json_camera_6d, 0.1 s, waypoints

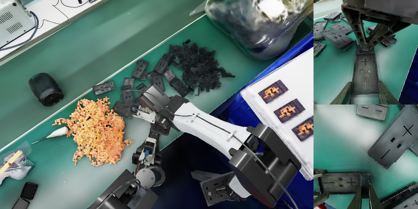R 6 67 760, -18 22 96, 27 -93 26, 13. L -16 143 758, 24 -74 63, 97 25 -9, 41. Camera 779, 0 -28 -96
{"right": {"position": [0.006, 0.067, 0.760], "rotation": [-0.945, -0.306, -0.111, 0.269, -0.927, 0.262], "gripper": 0.013}, "left": {"position": [-0.016, 0.143, 0.758], "rotation": [0.090, -0.626, -0.774, 0.966, 0.245, -0.086], "gripper": 0.041}}

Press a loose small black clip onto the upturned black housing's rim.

{"right": {"position": [0.007, 0.067, 0.766], "rotation": [-0.941, -0.321, -0.106, 0.285, -0.922, 0.261], "gripper": 0.007}, "left": {"position": [-0.016, 0.143, 0.758], "rotation": [0.096, -0.632, -0.769, 0.963, 0.254, -0.088], "gripper": 0.031}}
